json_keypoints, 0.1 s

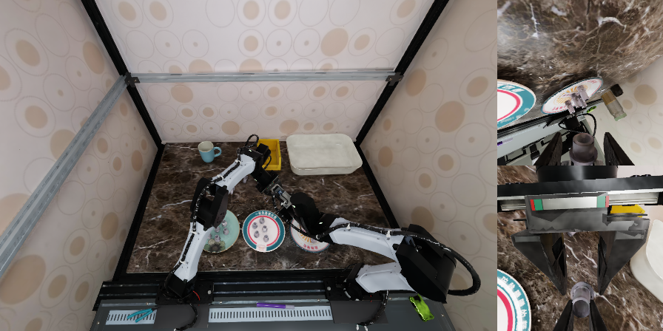R 317 -73 132, 81 31 -50, 54 -73 43, 14. L 348 -62 113, -29 -66 -70, 53 -71 45, 37. Camera -107 76 877, 62 -1 -78, -2 -100 0
{"right": {"points": [219.7, -110.3, 191.8, 307.7, -61.0, 124.7, 326.3, -86.0, 139.5]}, "left": {"points": [382.8, 16.6, 196.0, 363.3, -82.6, 125.4, 332.9, -42.0, 99.6]}}

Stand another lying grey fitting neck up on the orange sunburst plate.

{"right": {"points": [205.7, -119.7, 195.8, 293.1, -69.3, 129.4, 308.4, -89.0, 140.2]}, "left": {"points": [397.2, 26.5, 197.1, 387.8, -71.5, 122.6, 359.0, -29.7, 94.0]}}
